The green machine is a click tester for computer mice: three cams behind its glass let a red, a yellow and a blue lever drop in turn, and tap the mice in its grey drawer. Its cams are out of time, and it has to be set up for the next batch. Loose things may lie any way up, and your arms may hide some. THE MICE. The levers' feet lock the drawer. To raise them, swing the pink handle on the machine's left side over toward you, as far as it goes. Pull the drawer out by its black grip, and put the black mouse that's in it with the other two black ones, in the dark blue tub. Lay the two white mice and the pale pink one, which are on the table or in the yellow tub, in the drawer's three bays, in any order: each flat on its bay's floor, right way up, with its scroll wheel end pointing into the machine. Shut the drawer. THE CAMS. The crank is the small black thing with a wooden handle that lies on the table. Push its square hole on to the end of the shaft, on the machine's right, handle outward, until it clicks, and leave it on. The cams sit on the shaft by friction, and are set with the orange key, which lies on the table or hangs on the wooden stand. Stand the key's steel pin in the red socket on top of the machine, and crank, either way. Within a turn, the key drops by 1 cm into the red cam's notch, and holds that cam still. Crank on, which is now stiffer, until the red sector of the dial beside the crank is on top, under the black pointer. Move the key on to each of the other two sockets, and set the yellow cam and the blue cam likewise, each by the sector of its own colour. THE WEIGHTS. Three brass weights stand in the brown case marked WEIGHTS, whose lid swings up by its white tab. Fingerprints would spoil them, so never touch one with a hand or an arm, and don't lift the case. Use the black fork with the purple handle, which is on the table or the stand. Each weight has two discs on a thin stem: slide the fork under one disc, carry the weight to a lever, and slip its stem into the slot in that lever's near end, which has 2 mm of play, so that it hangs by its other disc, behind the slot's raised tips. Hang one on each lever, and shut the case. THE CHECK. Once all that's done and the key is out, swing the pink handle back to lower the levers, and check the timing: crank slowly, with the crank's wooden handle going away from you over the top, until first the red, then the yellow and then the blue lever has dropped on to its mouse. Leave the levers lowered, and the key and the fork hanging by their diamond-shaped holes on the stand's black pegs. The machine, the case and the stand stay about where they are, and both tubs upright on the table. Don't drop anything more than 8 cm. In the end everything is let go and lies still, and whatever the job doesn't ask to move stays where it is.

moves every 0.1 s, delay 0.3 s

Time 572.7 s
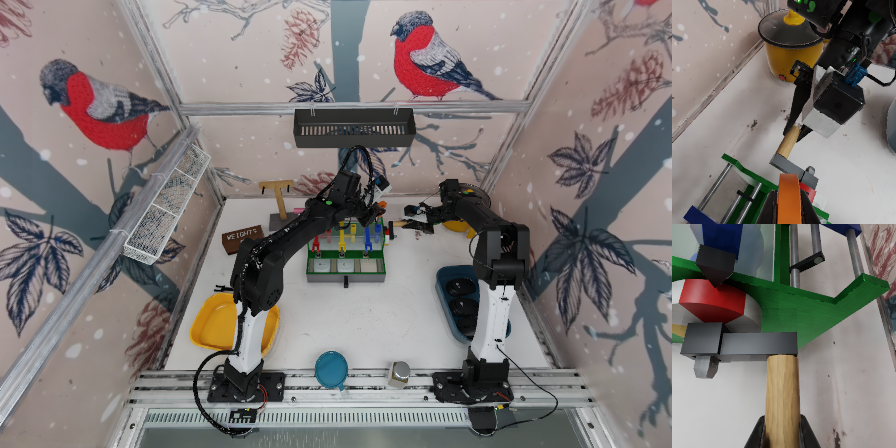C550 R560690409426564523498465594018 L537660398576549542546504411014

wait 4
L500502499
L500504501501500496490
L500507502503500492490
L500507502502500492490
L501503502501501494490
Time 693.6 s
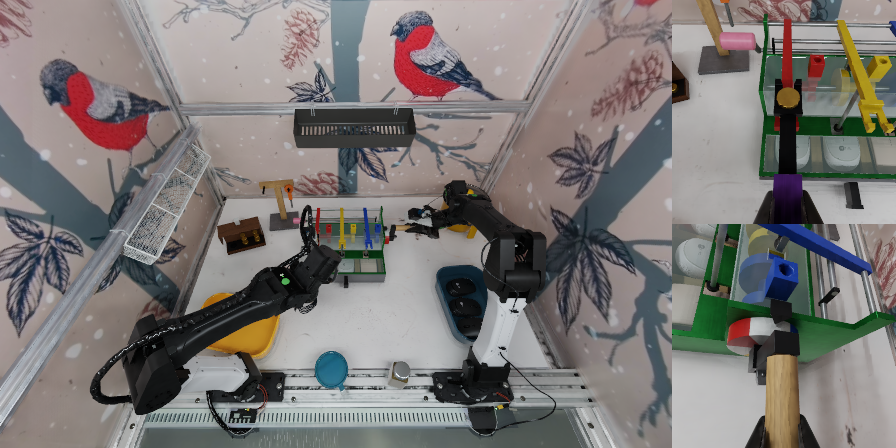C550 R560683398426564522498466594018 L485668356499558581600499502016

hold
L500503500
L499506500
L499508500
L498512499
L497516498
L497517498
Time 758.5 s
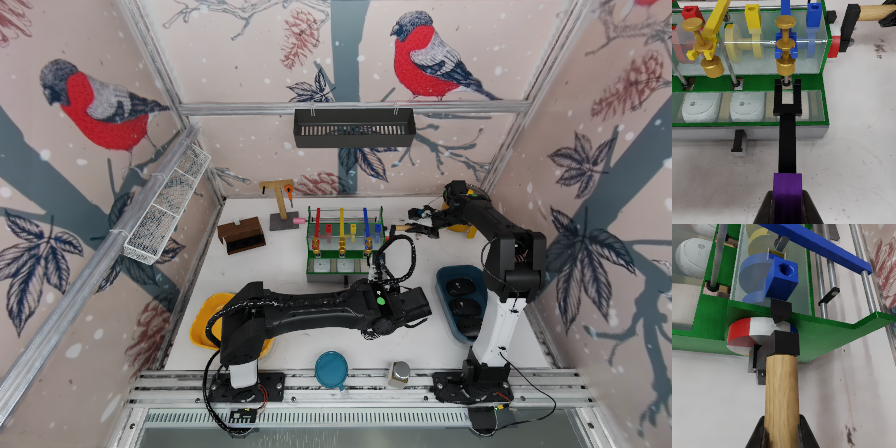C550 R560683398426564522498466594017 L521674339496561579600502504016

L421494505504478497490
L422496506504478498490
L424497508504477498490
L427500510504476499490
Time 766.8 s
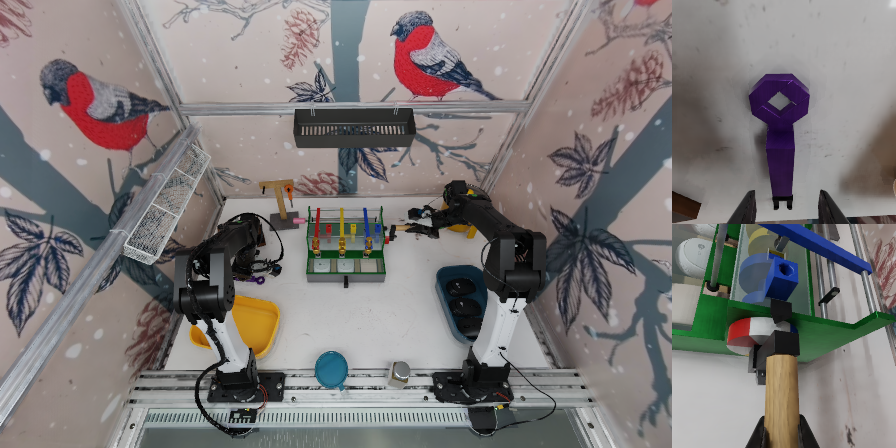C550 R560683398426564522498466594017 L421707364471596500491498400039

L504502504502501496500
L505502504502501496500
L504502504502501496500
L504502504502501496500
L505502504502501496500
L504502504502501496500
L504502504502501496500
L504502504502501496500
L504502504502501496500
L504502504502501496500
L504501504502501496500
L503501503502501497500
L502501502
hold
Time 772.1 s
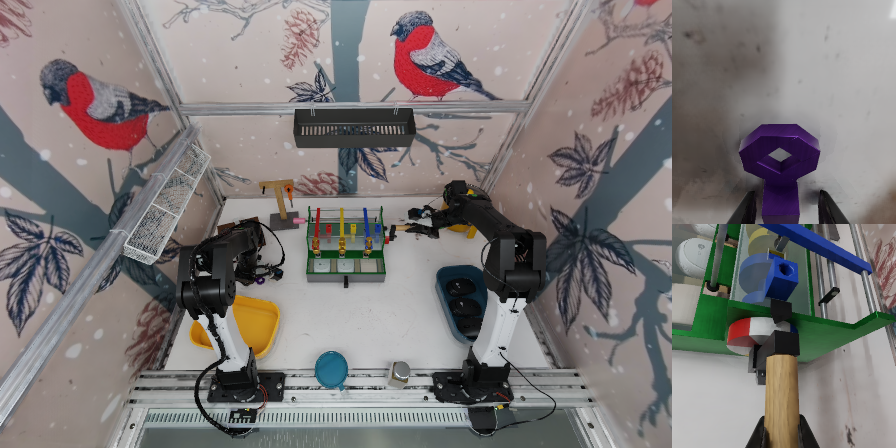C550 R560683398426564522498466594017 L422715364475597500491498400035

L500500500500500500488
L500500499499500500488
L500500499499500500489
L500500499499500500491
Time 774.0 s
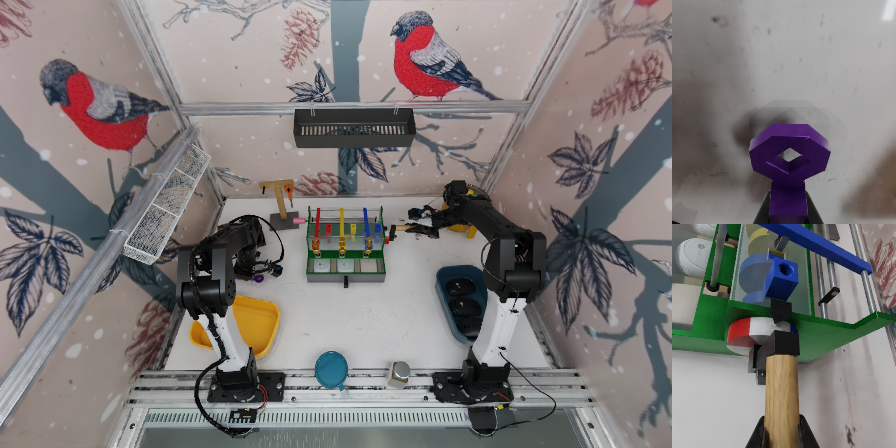C550 R560683398426564522498466594017 L422707365475597499496498400016

L537464519535466490500
L529469524536465487500
L524469530538464485500
L518467536540465483500
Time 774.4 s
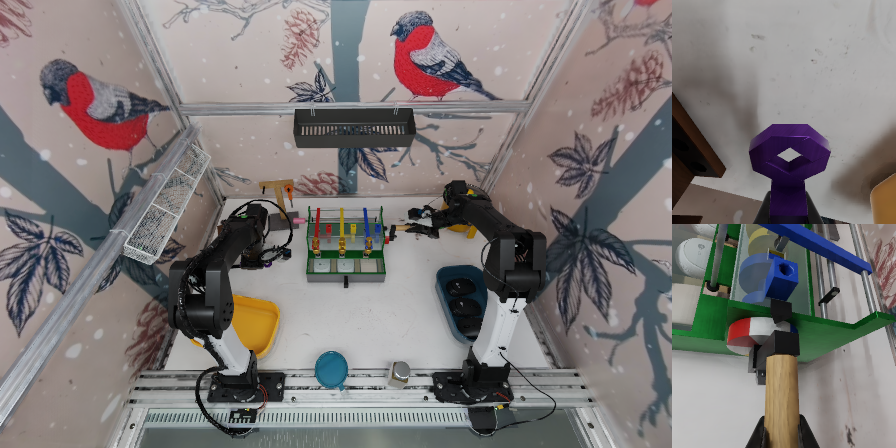C550 R560683398426564522498466594017 L434694368477595519519524405016

L516465540541466481500
L513464542542467479500
L511462544543468477500
L508461546544470475500
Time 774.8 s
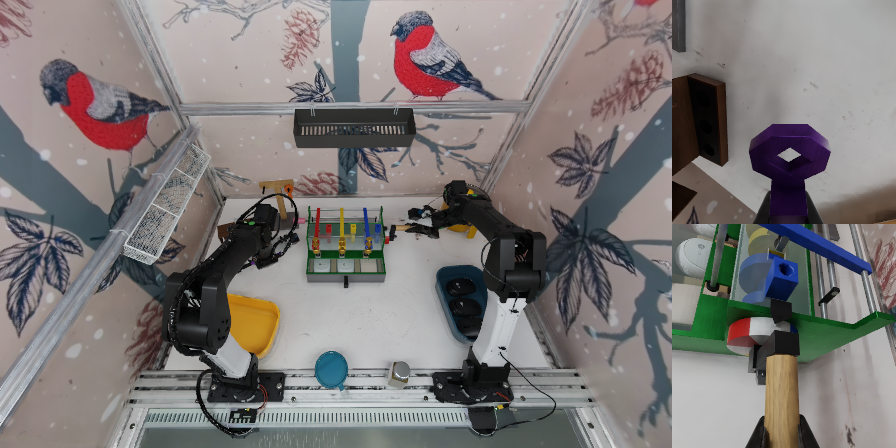C550 R560683398426564522498466594017 L442689374480589541556544430016

L507459548544472473500
L505458550545474470500
L503456552546476469500
L501456553546478466500
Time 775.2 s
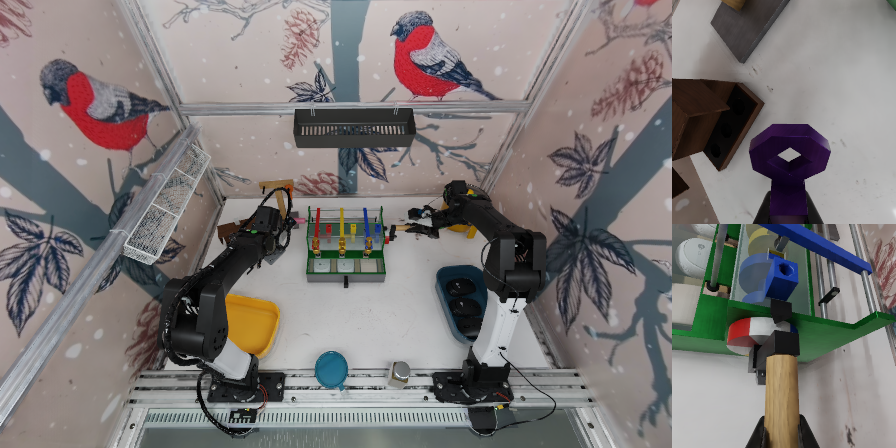C550 R560683398426564522498466594017 L444687382482580557578547459016

L499456555546480464500
L494459557544482465500
L492462556542485466500
L488463553535490475500
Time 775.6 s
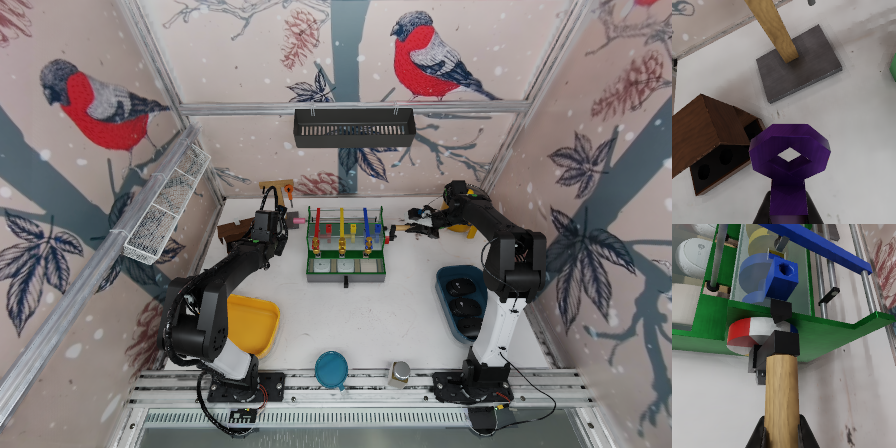C550 R560683398426564522498466594017 L444685395487561578596527495016

L484461549529494483500
L485460544523497490500
L488456543520499495500
L495459531518500497500
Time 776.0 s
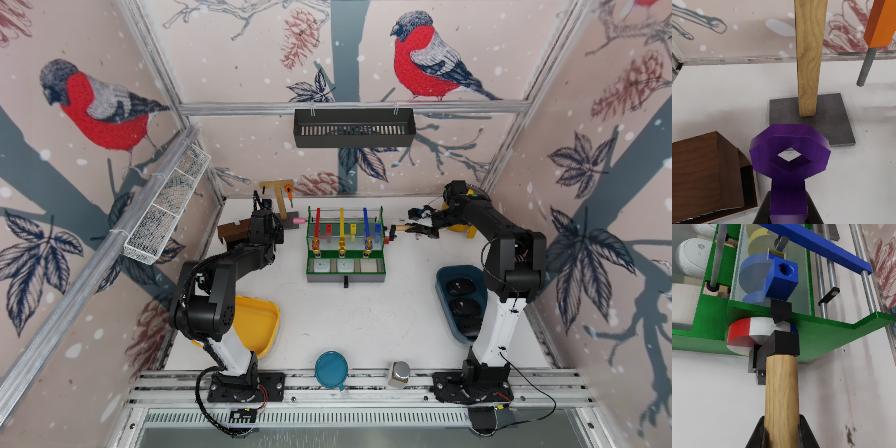C550 R560683398426564522498466594017 L440687405487550586599506511016

L499463520516501499500
L500466512514501499500
L500467511514500500500
L499467511513500500500
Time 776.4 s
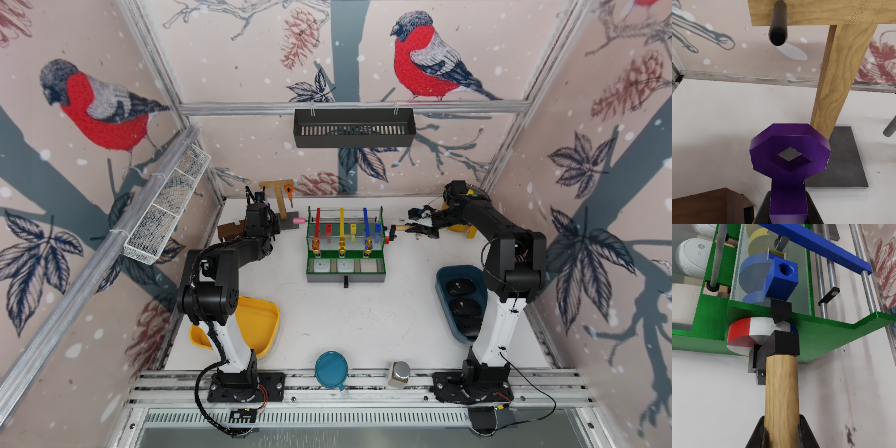C550 R560683398426564522498466594017 L437685413488545588599502513016

L499467511513500500500
L498467511513500500500
L498467511513500500500
L498467511513500500500
L498467511513499500500
L498467511513499500500
L498467511513499500500
L498467511513500500500
L498467511513500500500
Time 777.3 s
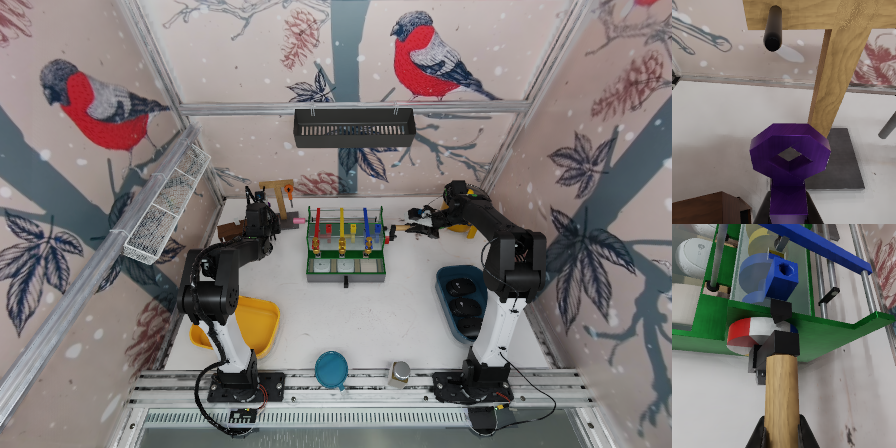C550 R560683398426564522498466594017 L437685414489545589599501512016

L499469510513500500500
L499470509512500500500
L499471508511500500500
L499473508511500500500
L499472508511500500500
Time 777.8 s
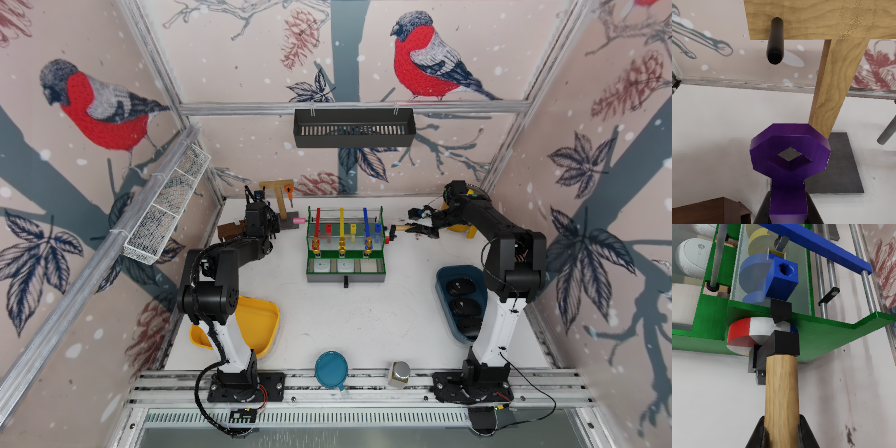C550 R560683398426564522498466594017 L437683414489543590599501512016

L499472508511500500500
L499473508511500500500
L499473508511500500500
L499473508511500500500
L499473508511500500500
L499473508511500500500
L499475507510500500500
L499478505508500501500
L499482504506500501500
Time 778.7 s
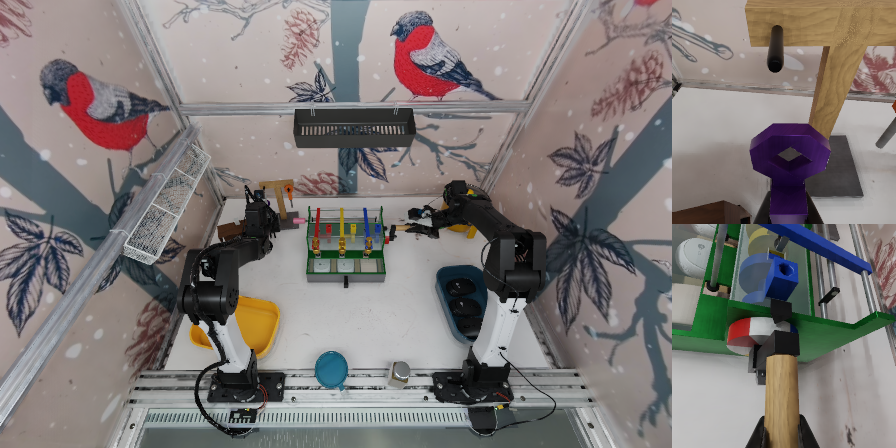C550 R560683398426564522498466594017 L437682415489541591599500512016

L500485503505500501500
L500486502505500500500
L500487502504500500500
L500488502504500501500
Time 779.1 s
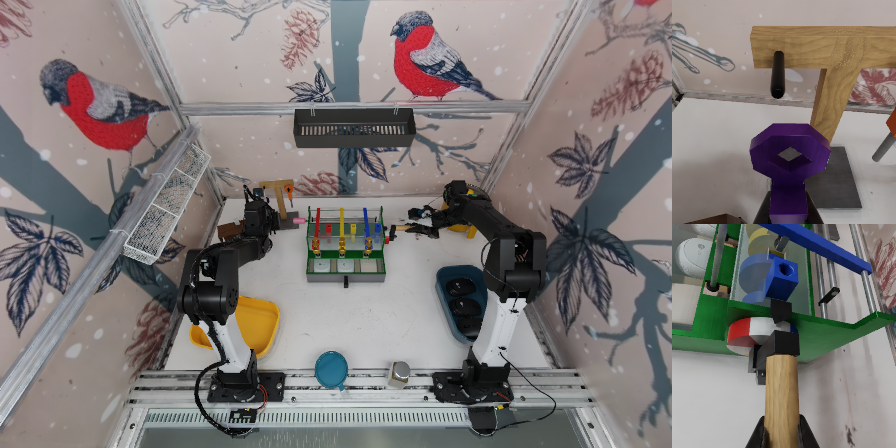C550 R560683398426564522498466594017 L437680416489538592599500512016

L500488501504500501500
L499488501504500501500
L499488501503500501500
L500489501503500500500
L500489501503500500500
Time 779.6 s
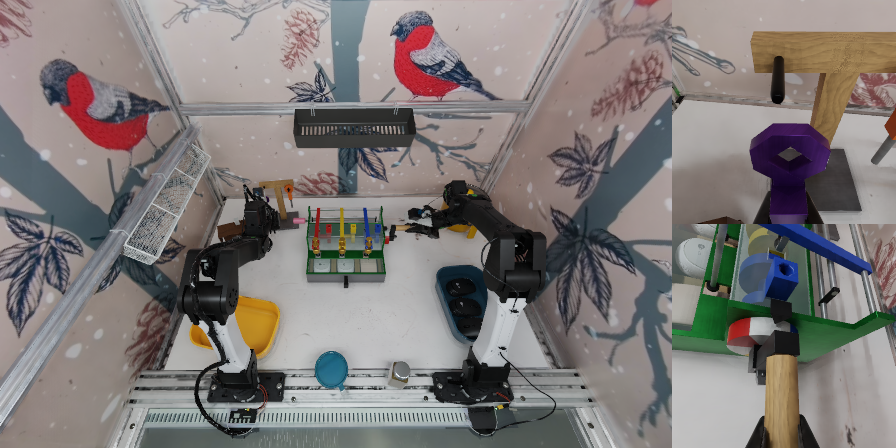C550 R560683398426564522498466594017 L437680416489537592599500512016

L500489501503500501500
L499489501503500501500
L500489501503500501500
L500489501503500501500
L500489501503500500500
L500489501503500500500
L500489501503500501500
L500489501503500501500
L500489501503500501500
L500489501503500501500
L500489501503500501500
L500489501503500500500
L500490501
L500491500
L500492500
L500492500
L499492500
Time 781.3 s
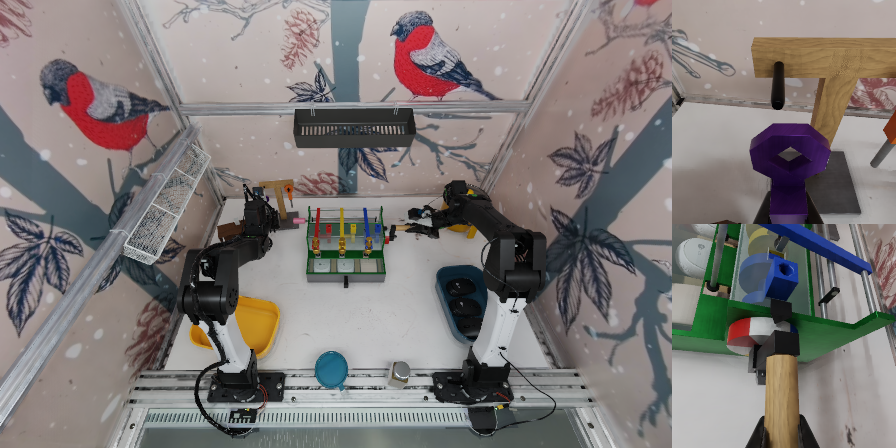C550 R560683398426564522498466594017 L437679416489536593599500512016

L500492500
L500492500
L500492500
L500492500
L500492500
L500493500
L500494500
L500497500
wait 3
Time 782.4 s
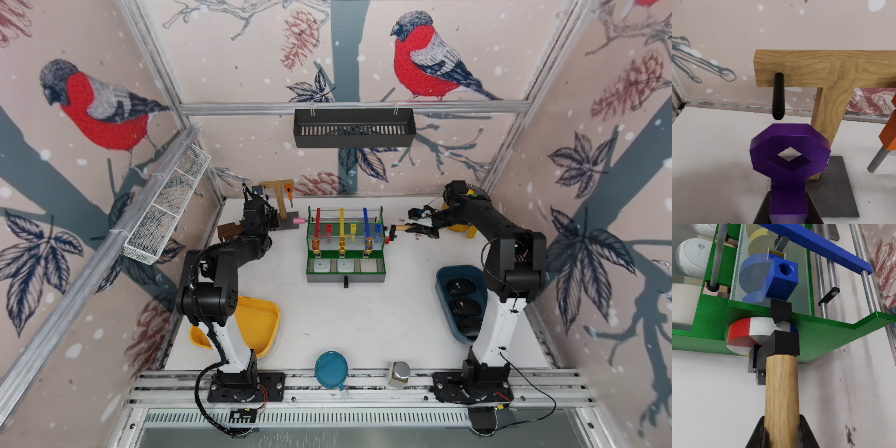C550 R560683398426564522498466594017 L437677416489535593599499512016

L498499502
L497499505
L497499505
L497501506
L497507506
L498510505497500500500
L499514504496500500500
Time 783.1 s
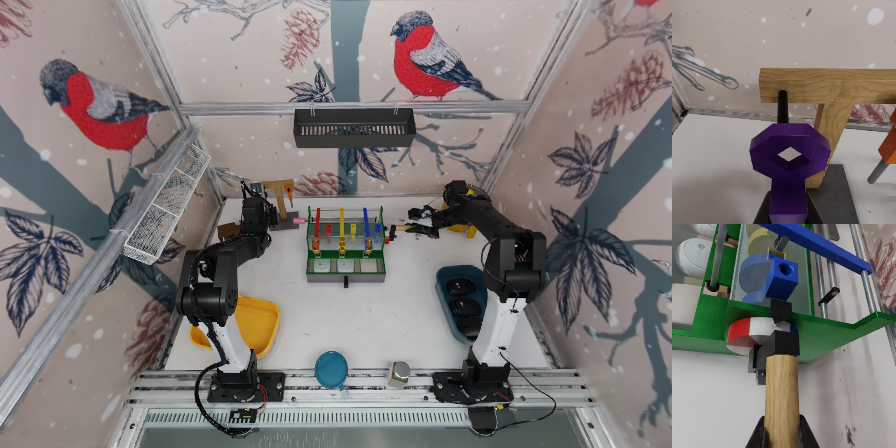C550 R560683398426564522498466594017 L436674418488532594599499513016

L500519502495500500500
L500520501494501501500
L500520501494501501500
L500520501494501500500
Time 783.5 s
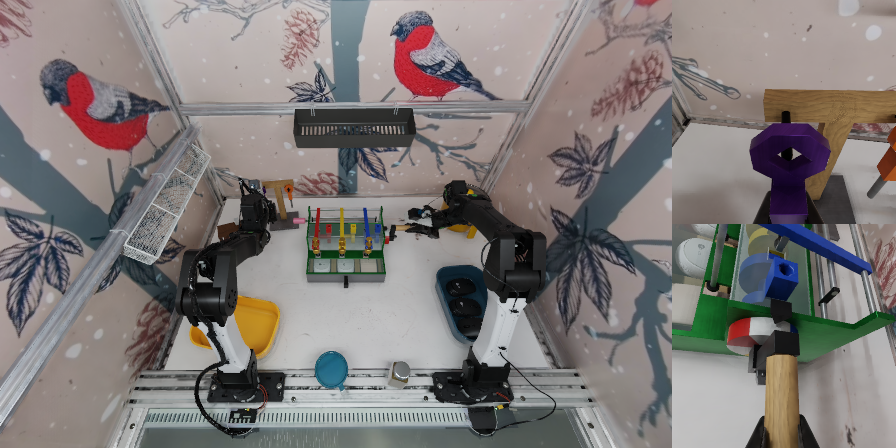C550 R560683398426564522498466594017 L435671419488530595599499513016

L500521501494500500500
L500521501494500501500
L500521500494500501500
L500521501494500501500
L500521501494501500500
L500521501494501500500
L500521501494500501500
L500521500494500501500
L500500500500500500500
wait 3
L500506500
L500517501
L501523501
L501525500
L501530498496500500500
L501530498494500500500
L501529498494500500500
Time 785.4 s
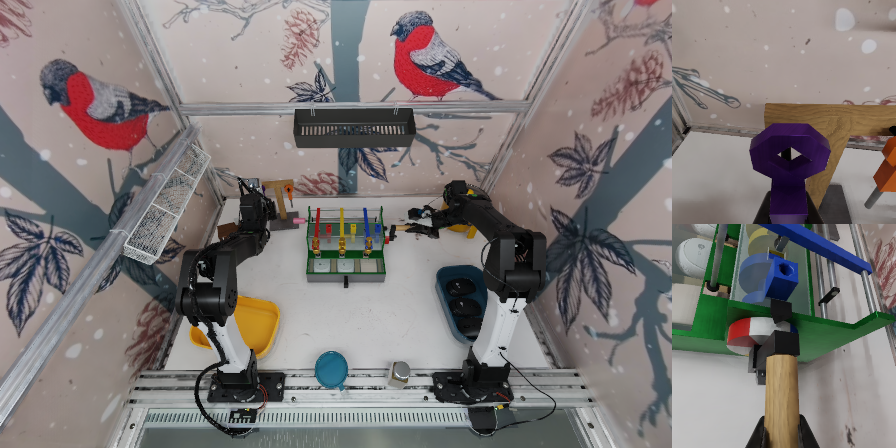C550 R560683398426564522498466594017 L435668420488525596599498513016

L501529498494500500500
L501529498494500500500
L501530498494500500500
L501530498493500500500
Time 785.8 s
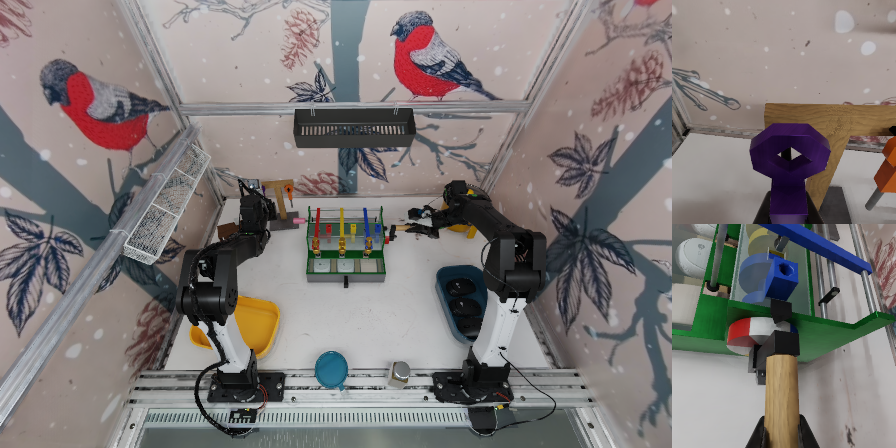C550 R560683398426564522498466594017 L435669420488524596599498513016

L501531498493500500500
L501531498493500500500
L501531498493500500500
L501531498493500500500
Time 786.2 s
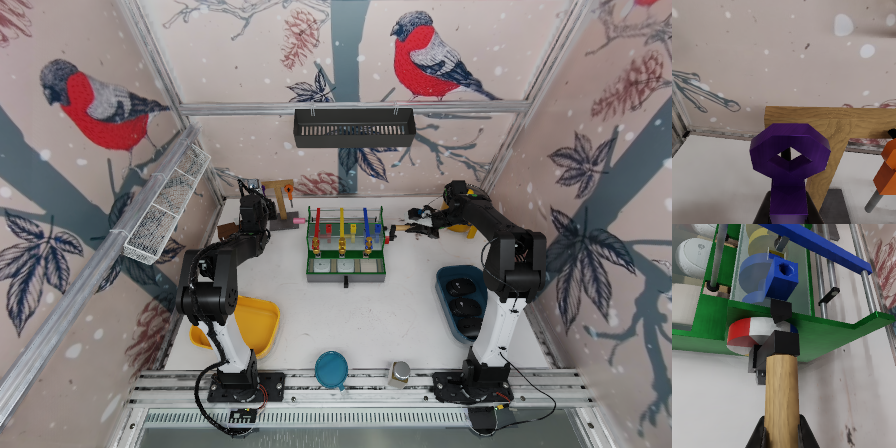C550 R560683398426564522498466594017 L435669420488523597599498512016

L501531498493500500500
L501531498493500500500
L501528498493500500500
L501517498496500500500
L501505499
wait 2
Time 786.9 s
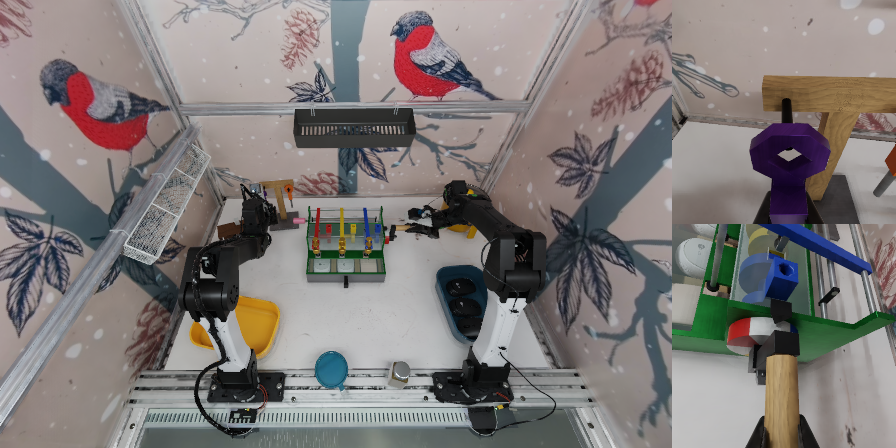C550 R560683398426564522498466594017 L435676419488529595599498513016

L500501501
L500501503
L500501503
L500501503
L500499503
L499497503
L499497503
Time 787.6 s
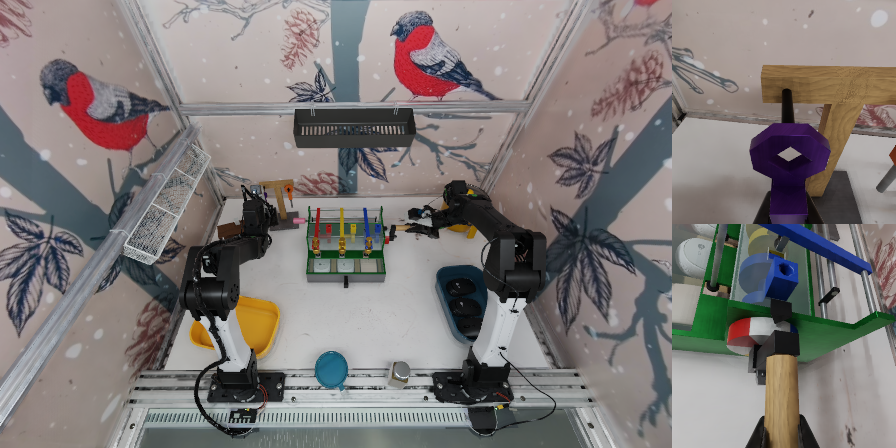C550 R560683398426564522498466594017 L435677420488529595599498513016

L500497503
L500497503
L500496503
L500496503
L500496503
L500496503
L500496503
L500496503
L500495503
L500495502
L500496502
L499496501
